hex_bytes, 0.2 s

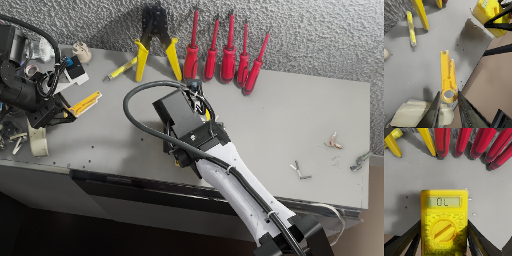R 2 954 317, 0 91 41, 100 0 0, 73. L -256 916 352, 50 87 2, 48 -25 -84, 28. Camera 1023, 0 94 33, 100 0 0

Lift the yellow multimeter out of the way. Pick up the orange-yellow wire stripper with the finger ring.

80F7028178198027CAA757E58057C17CE844753FFF
